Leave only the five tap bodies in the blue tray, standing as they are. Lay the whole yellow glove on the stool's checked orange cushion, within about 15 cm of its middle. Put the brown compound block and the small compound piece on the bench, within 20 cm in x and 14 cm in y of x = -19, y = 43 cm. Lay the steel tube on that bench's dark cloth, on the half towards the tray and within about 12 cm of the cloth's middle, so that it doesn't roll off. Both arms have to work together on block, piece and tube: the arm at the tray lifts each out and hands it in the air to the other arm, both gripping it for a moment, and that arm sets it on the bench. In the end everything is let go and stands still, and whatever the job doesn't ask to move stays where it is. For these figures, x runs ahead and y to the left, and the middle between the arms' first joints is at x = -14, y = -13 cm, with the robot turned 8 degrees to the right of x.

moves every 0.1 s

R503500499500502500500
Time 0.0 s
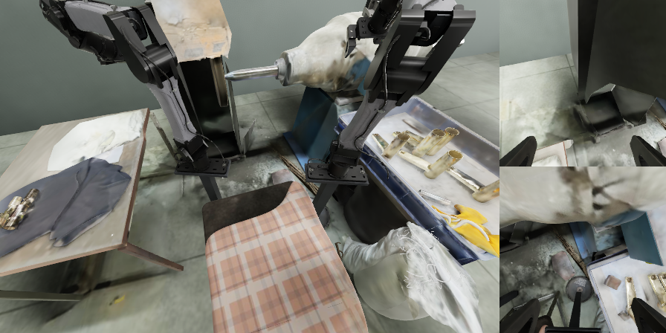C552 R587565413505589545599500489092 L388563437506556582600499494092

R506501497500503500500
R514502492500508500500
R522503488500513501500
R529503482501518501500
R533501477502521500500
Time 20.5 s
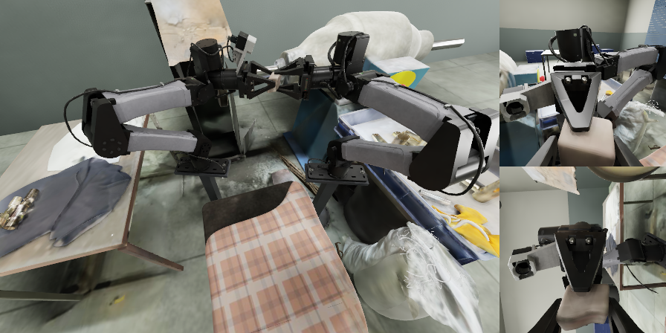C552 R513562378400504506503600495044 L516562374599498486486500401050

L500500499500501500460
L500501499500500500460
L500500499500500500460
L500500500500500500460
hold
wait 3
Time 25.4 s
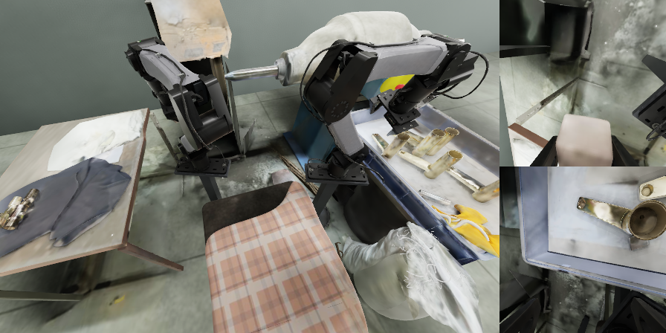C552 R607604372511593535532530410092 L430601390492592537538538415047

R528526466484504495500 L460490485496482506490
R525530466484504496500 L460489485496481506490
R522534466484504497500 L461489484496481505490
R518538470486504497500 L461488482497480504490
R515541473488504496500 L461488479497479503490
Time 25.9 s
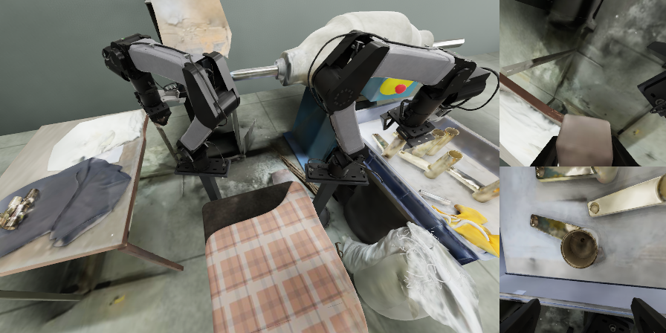C552 R618613361520596519527514405092 L414600384477593528560536429047

R509541479491503497500 L462488477497479503490
R506540484494502497500 L464488476497479502490
R503534489496501498500 L465488475497478501490
R500530492497501499500 L466489473498477501490
R498523495 L467490471499476500490
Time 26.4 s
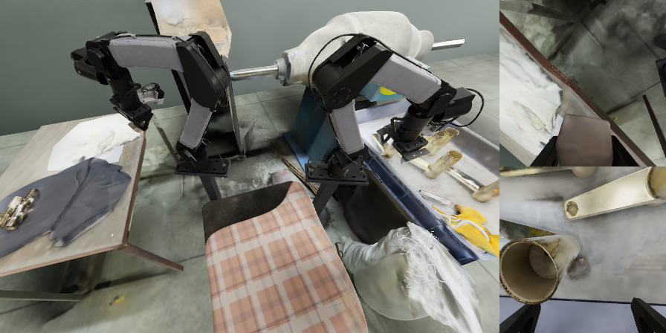C552 R620625357525596514525508403092 L399598374470594516579534448047

R496519495 L468491470499475499490
R495515496 L469490469499474499490
R493513496498500503500 L469491469500474498490
R492513495498500503500 L471494467500474497490
R490513495498500504500 L472495466501473496490
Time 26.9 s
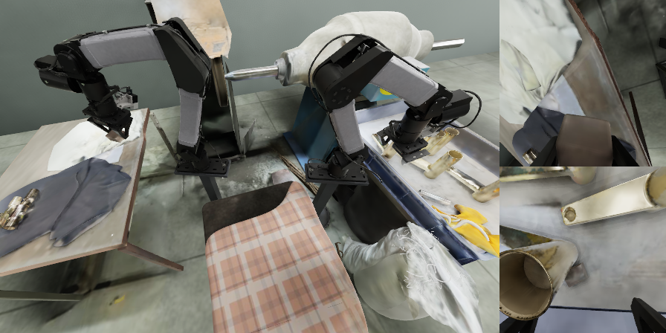C552 R622626357528595514525507404092 L386598363470595506592531477047

R490513495498501505500 L474497466501473496490
R491509496498501504500 L475499465501473495490
R494506498 L478502467501474494490
R496504499 L482505471502477493490
R497502499 L488504479502482494490
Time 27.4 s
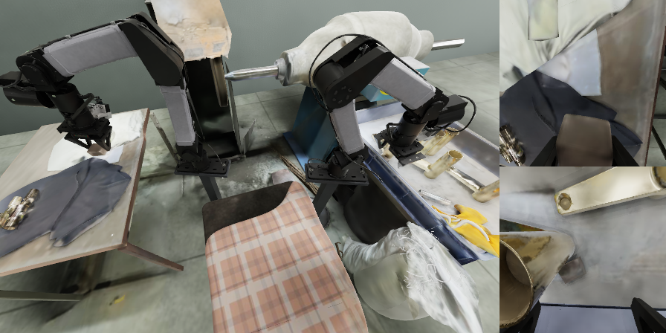C552 R620629356525596512525506403092 L376600352475597499597525505047

L492505484501486494490
L495506488501489494490
L497507489501491494490
L499506491501492494490
L500504494501494494490
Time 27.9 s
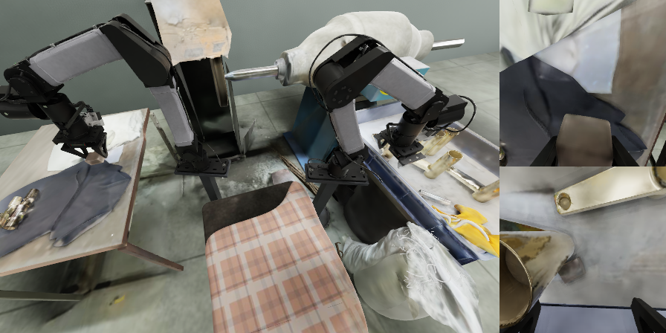C552 R620629356525596512525506403092 L373604347482598498597518518047

L500503496501495495490
L502505496501496494490
L503505496501496494490
L503505497501497494490
L503504497500498494490
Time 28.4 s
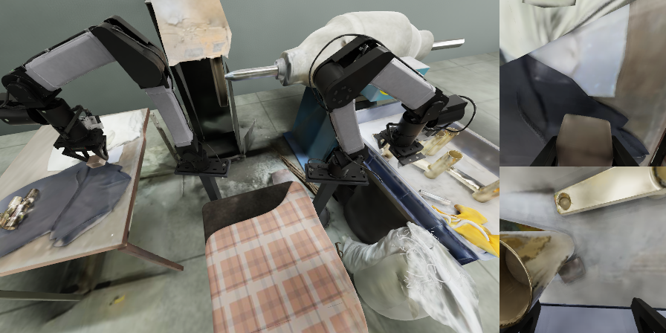C552 R620629356525596512525506403092 L373607347486599498597514520047

L503501498500498495490
L503499498500498496490
L503497498500498497490
L503497498500498497490
L503497498500498497490
L503497498500498497490
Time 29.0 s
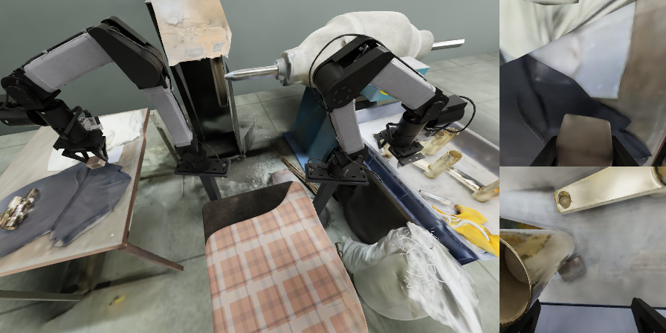C552 R619629356524596512525506403092 L371607346486599498597514520047

L505498499500498497490
L508500499501499496490
L509501500501499496490
L507501501501500496490
L504501502
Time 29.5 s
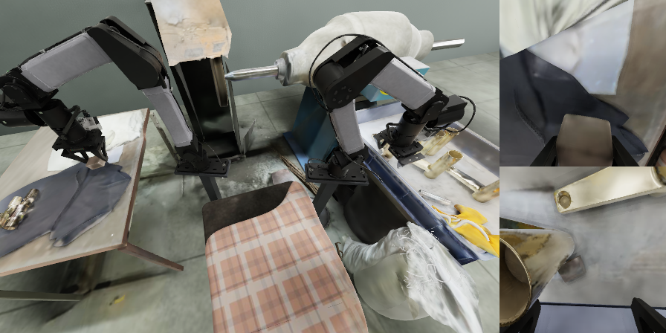C552 R619629356524596512525506403092 L372607346488599498597512522047

L502500501
hold
hold
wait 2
R502503500 L499502501
R503506500 L499504501500500499490
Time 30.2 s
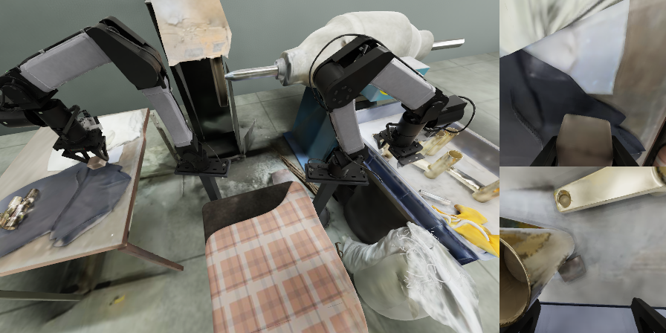C552 R619629356523596512525506403092 L373607346490599498597511522047

R506512500 L500509501501500497490
R511515501 L500514501501500495490
R515515501500499497500 L500516500501500495490
R517514501500499495500 L500514501501500495490
R518512501500499494500 L500510501501500497490
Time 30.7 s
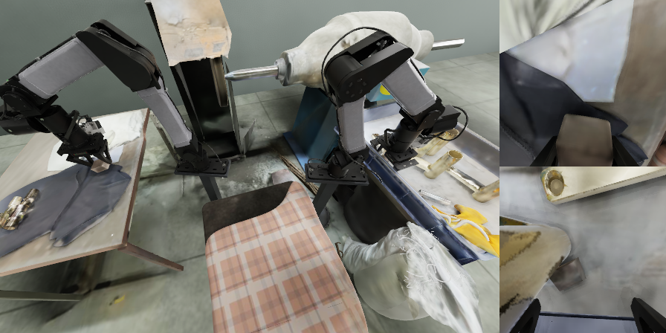C552 R619636356520597512524507403092 L373612346496600499597504522047

R515513501500499494500 L500508501
R512511501500499496500 L500505501
R509508501500500496500 L500504501
R509503497500500496500 L500504501
R510500494500500496500 L500504501
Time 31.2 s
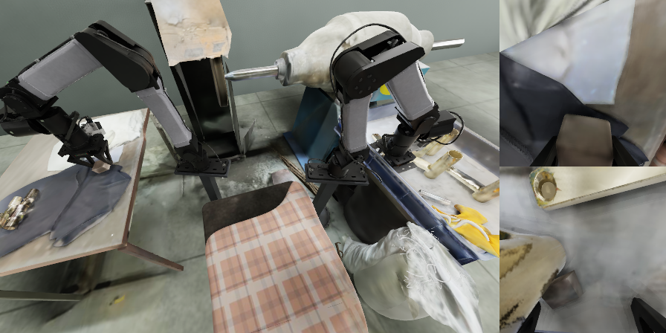C552 R621640356522597512524506403092 L373612346496600499597504522047

R511499488 L500504501500500499520
R511500484 L500504501500500499520
R510499481500497498500 L500504500500500499518
R510498482500496499500 L500503500
R509497484500495499500 L500502500
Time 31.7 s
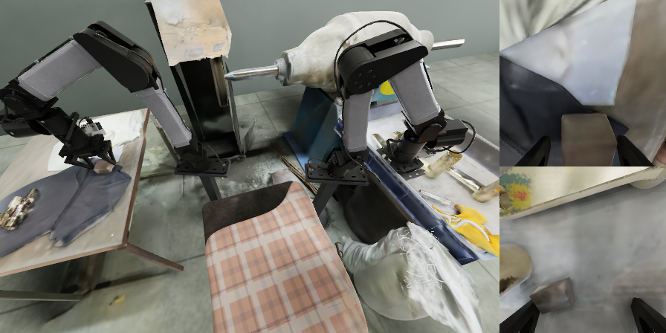C552 R624641348524597510521505402092 L373613346497600499597503522066

R508497485501495500500
R507496489501495499500
R507496493501495499500
R505493499501495500500
R504490501501496500500
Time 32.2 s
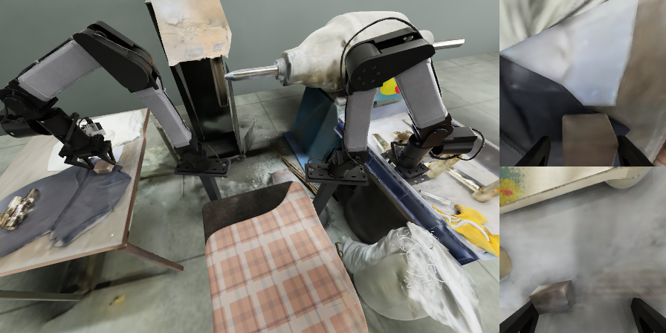C552 R625641344524597509522504403092 L373613346497600499597503522066

R504481503502497499500
R505473504502498498500
R507466504503505498460
R508462504505511498460
R508468503506518499476
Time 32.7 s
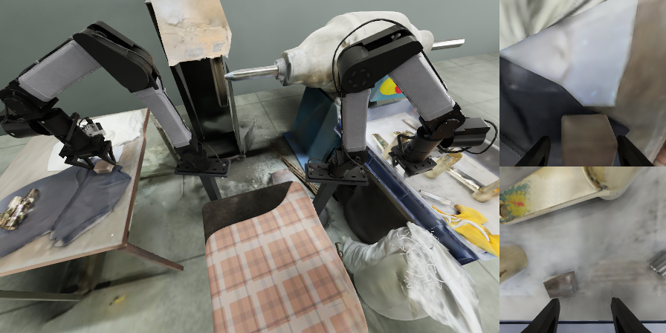C552 R626633344524597510517506402052 L373613346497600499597503522066

R507475503507522499500
R507482502508525500500
R510484502508526499500
R513484501508527499500
R515485501508527498500
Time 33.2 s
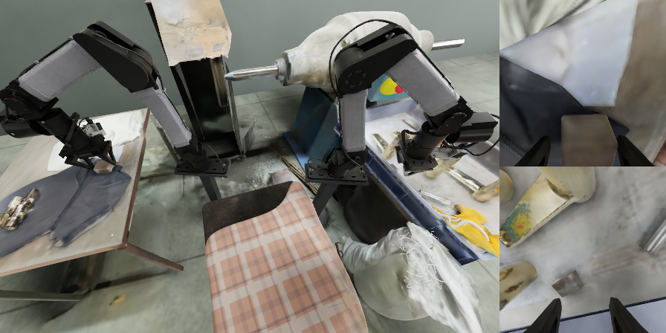C552 R626630344524597510486514402049 L373613346497600499597503522066

R515486501508527499500
R514487501508526499500
R514488502508526500500
R513490503508526501500
R512491504508526502500
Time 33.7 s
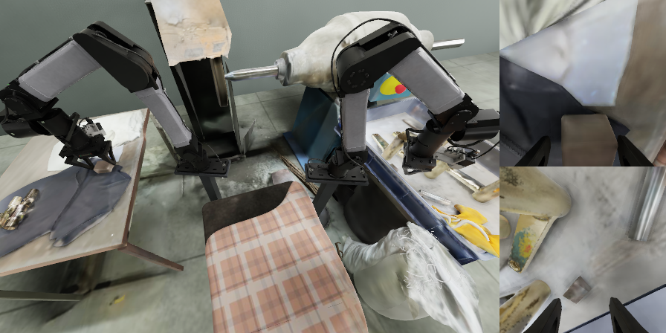C552 R629628344525596510458520412049 L373613346497600499597503522066

R511492504509527502500
R510492504509527502500
R509493505509526502500
R508494507509526503500
R506495508510525504500
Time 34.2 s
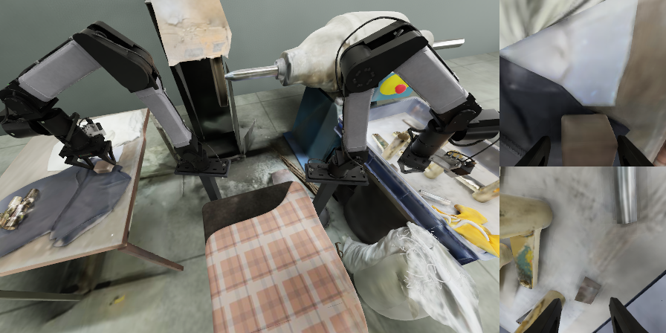C552 R630629344523597511429524434049 L373613346497600499597503522066

R504495509510525504500
R503495510511524504500
R504494510509517503500
R502495510508513503500
R501496511508512503500
